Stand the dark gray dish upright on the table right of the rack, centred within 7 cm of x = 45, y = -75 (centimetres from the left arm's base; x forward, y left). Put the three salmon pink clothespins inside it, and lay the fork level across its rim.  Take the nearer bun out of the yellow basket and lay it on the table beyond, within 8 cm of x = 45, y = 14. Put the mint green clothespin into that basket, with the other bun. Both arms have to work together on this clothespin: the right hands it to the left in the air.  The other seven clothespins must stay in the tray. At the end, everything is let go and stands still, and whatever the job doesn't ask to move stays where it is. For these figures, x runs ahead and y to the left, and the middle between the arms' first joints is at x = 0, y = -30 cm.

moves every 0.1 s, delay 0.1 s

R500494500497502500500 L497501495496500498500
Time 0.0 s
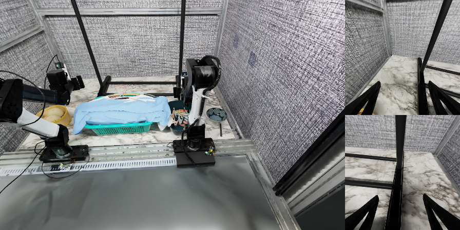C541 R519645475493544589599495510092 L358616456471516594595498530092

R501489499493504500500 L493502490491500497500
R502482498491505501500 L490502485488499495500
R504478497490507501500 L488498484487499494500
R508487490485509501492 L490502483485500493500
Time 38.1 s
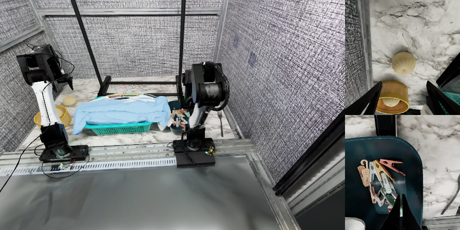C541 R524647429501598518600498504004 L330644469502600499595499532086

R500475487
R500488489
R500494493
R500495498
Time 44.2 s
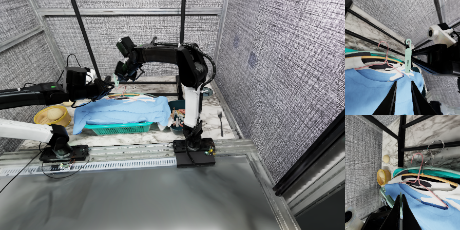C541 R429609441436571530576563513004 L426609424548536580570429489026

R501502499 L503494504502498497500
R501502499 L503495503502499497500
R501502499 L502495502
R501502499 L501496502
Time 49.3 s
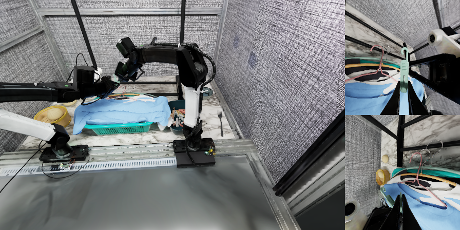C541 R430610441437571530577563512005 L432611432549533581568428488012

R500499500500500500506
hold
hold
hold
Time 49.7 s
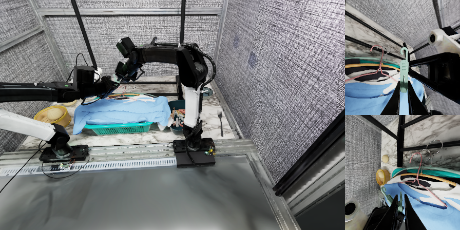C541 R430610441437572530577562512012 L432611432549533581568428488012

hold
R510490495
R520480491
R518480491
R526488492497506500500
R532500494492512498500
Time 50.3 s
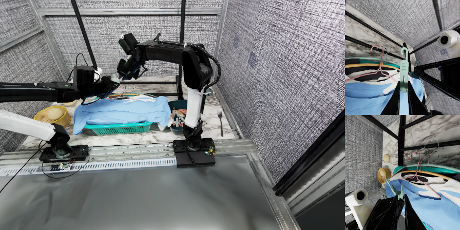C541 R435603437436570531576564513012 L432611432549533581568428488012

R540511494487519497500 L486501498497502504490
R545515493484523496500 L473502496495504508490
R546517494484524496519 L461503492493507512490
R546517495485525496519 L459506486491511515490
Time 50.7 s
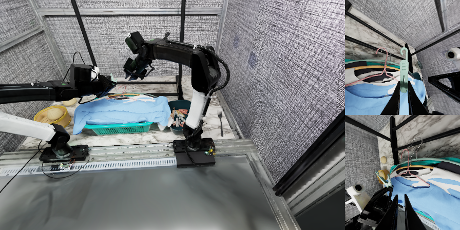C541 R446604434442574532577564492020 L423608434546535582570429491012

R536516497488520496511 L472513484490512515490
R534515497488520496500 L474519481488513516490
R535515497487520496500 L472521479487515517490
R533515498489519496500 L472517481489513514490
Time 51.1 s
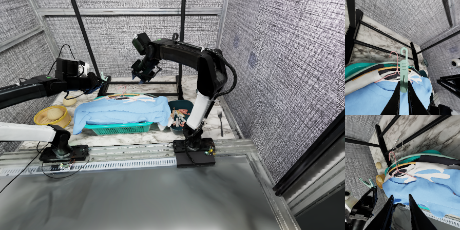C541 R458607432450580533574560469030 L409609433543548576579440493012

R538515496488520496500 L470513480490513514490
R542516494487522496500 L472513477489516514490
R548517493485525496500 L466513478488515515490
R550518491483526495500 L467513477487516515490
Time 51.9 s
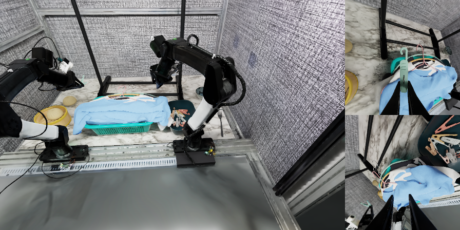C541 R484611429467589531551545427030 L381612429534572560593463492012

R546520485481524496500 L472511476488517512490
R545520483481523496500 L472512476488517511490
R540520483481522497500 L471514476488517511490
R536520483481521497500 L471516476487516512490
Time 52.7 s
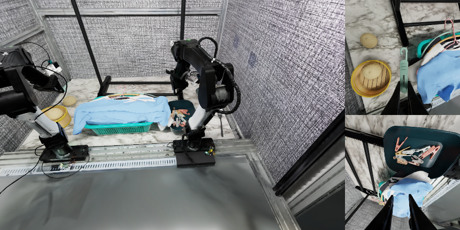C541 R504619425479596519518522404030 L358617423524588542596484479012

R520523484486516498500 L482521481490515504490
R519526484486517498500 L482522481491517504490
R518525485486516498500 L483521482491515502490
R514525485487515498500 L483525483491516502490
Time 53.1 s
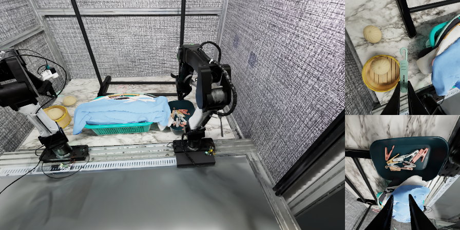C541 R510626421483598511502511401030 L347625419522592531594489468012

R512526486487515498500 L483526483491517503490
R512530485487516498500 L480529483491517503490
R512535486486520498500 L479532483491517503490
R511540487485523498500 L479533483491518503490
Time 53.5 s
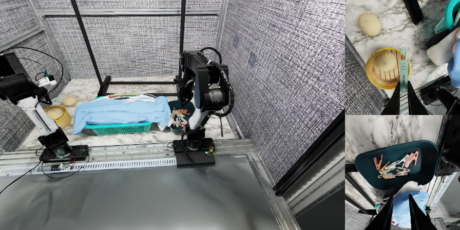C541 R513633418485599504490503401030 L339631417520595523590491458012

R509542488486520498500 L490525485492514501490
R506539490489515498500 L500516487494509499490
R504533493493511498500 L509508489496506497490
R503524496495508499500 L512506489496503495490
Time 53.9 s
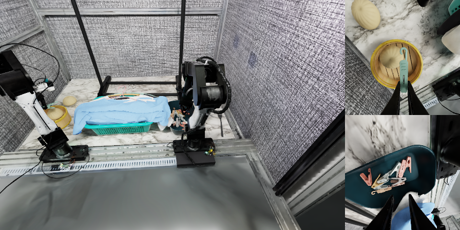C541 R514644415486599496475493403030 L333636416516597519586495449012

R502521497496506499500 L514506489496502494490
R501519496496504499500 L514506489495501494490
R501519494496503499500 L513505490496501494490
R501517493495503499500 L511503492497500495490
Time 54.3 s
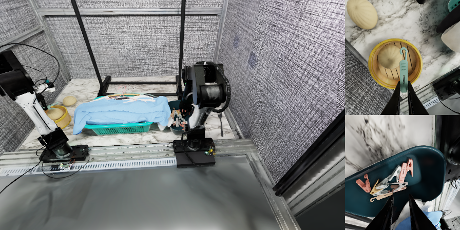C541 R515650415486599497472493404030 L335637414519597516585492447012

R501515494495503499500 L508501495498500496490
R500514494495502499500 L505500497499500497490
R500514492495502499500 L503499500
R500514491495502499500
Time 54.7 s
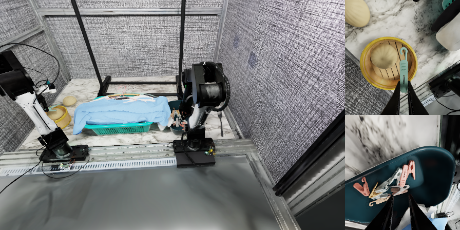C541 R515652416486599498471494405030 L336638413521597514584489447012

R500511491495502499500 L500499502
R500509492495501499500 L500499502
R500506492494501499500 L499499502
R500506491494501499500
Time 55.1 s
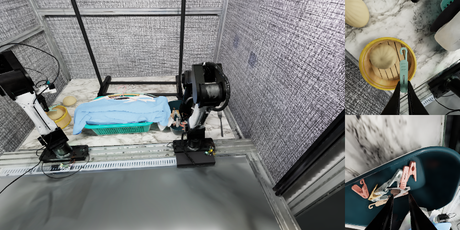C541 R515654416486599499470494405030 L337638413522596514584488447012

R500506490494501499500
R501505490494501499500
R501505491494501499500
R501503493496501499500
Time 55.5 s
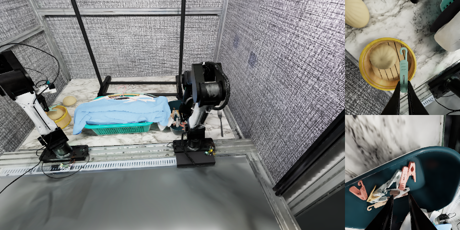C541 R514655415486599496470492405030 L337638413522596515584488447012

R501501494497500499500
R501500495
R501500497
hold
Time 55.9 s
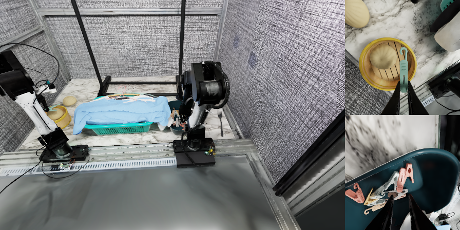C541 R514655414486599494469490405030 L336637413522596515584489447012

hold
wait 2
R501501502500502500500 L498511499499499498490
R502503504499504501500 L496521499499497496490
R501507504499503501500 L496528499499498496490
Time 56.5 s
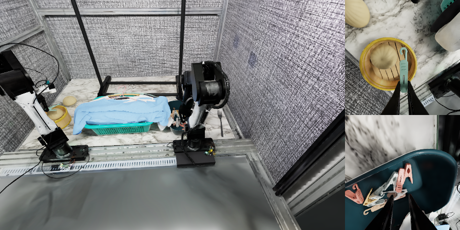C541 R514656413486599492469488406030 L335640413524596514585486449012

R500510504 L499530500
R499511505 L501526501
R499509506502502501500 L500520502
R498507507503502502500 L500517502
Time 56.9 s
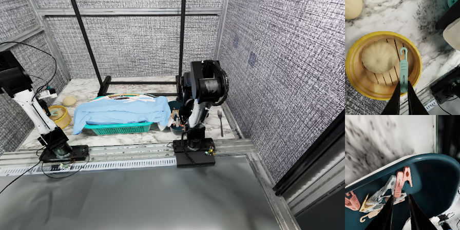C541 R515659412487599490468486406030 L335646413526596513585484450012

R498506507503502502500 L500515501
R498506506503502502500 L501515500
R497505506503501502500 L502515500
R497505506502501502500 L502515500
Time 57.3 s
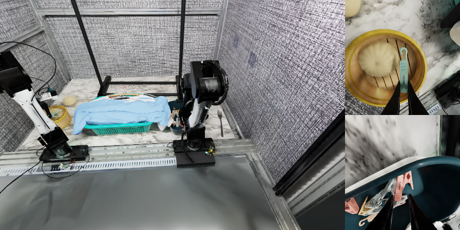C541 R515660412487599491468487406030 L335649413525596514585485449012

R497505506502501502500 L502515499
R498504506 L503512499
R498502506502501502500 L503509499
R498501506502501502500 L503506499
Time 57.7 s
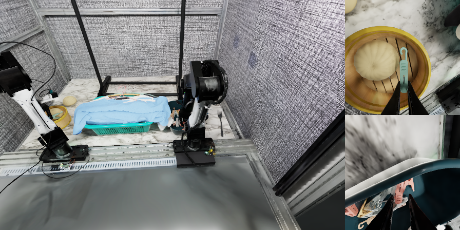C541 R515661412487599491468487406030 L335652413525596514585485449012

R498501506502501502500 L503505499
R498501505502501502500 L504505498
R498501504 L504505498
R498500503 L503505498
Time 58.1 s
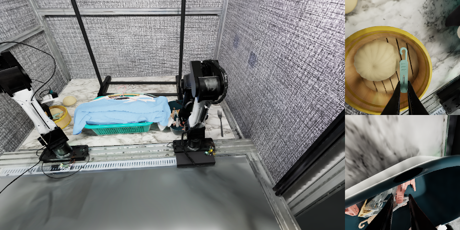C541 R514661413485599492468488406030 L335653413525596514585485449012

L502503499
hold
hold
hold
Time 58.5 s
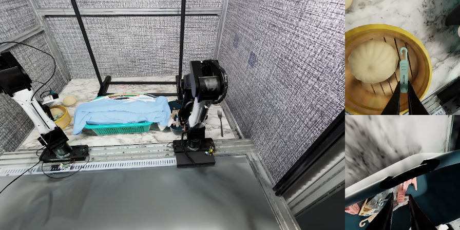C541 R514661414485599493468488406030 L335653413525596514585485449012

R501500500500501499480 L500500500500500500516
R501500500500501499480 L500500500500500500516
R501500500500500499488 L500500500500500500513
hold
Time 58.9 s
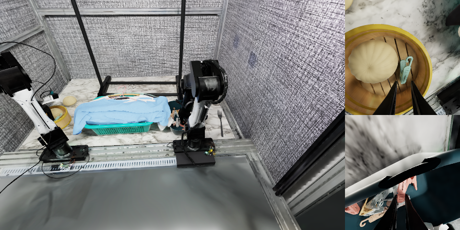C541 R514661414485599493467488406015 L335653413525596514585485449026

hold
hold
R501500500500500500485 L500487500
L500475500
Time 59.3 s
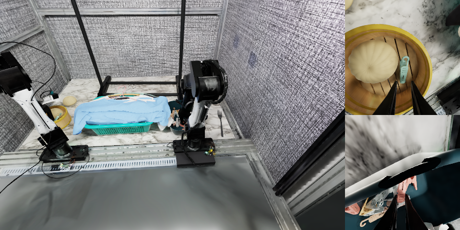C541 R514661414485599493467488406014 L335653413526596514585485449026

R504493499 L500461500
R508486498 L499450501
R508484498 L502454499
R508468501 L505453496
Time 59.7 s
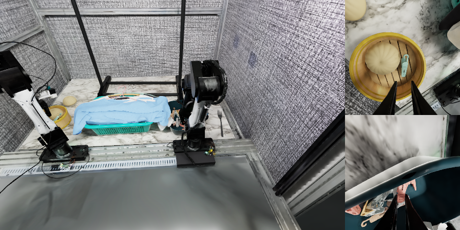C541 R516659414485599493465488407014 L334641414524596515585487449026

R508456501 L507453494
R507457501 L506463495
R505468496 L506475495
R503481490496497500490 L508487494
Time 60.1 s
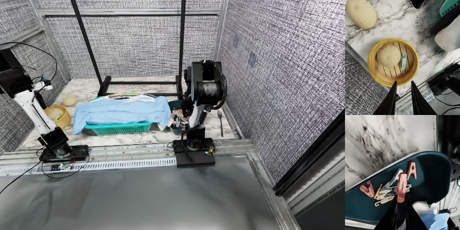C541 R517648417485599496465491407014 L334633414525596515585486449026

R503485490496498500490 L506490495
R503485495 L503491497
R502484498 L501491499
R502485499 L500493501
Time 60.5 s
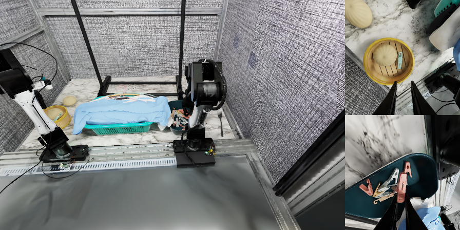C541 R518646415485599492466487407014 L335632413526595514585484449026

R502485499 L499496501
R502488499
R502491499
R501493499
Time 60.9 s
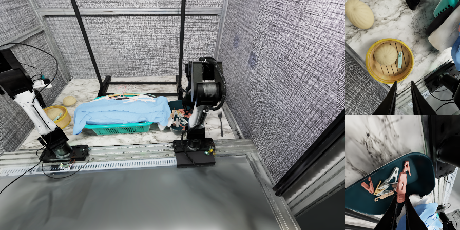C541 R518644414485598492466487407014 L335630413526596514585485449026

R501494500
R501494501
R501494501
R501494501
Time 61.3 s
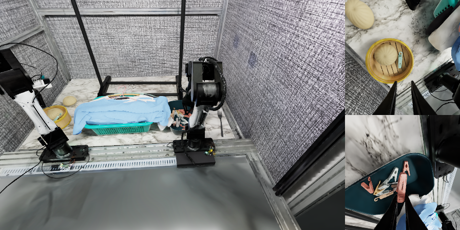C541 R518643415485598492466487407014 L335630413526596514585485449026

R501496500
hold
hold
hold
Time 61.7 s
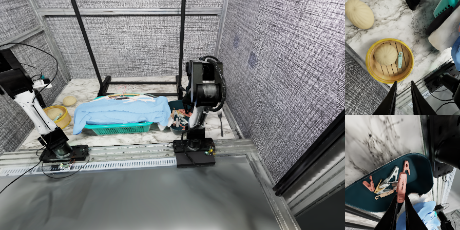C541 R518642414485599492467488406014 L335630413526596514585485449026

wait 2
R506500514501498499490
R513499528502496499490
R513499529502495499490
R515500533503494499490
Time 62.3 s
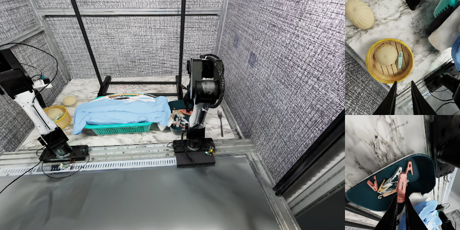C541 R522641421485599492469488406014 L335630413526596514585485449026

R516500536503492499490
R520500543503492498490
R515502533503493498490
R514503532504493498490
